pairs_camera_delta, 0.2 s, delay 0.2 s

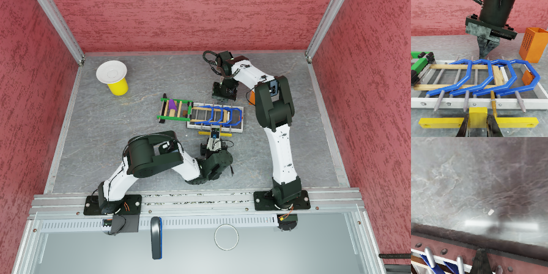R 58 -153 1077, -26 42 87, 96 21 18, 0. L 38 -11 979, 9 -78 62, 100 8 -5, 17. Camera 917, 0 -46 -89

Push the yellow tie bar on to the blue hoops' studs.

L: position x=+2 y=+0 z=+1 rotation rx=-0.1 ry=+0.2 rz=+0.8 grip=-17
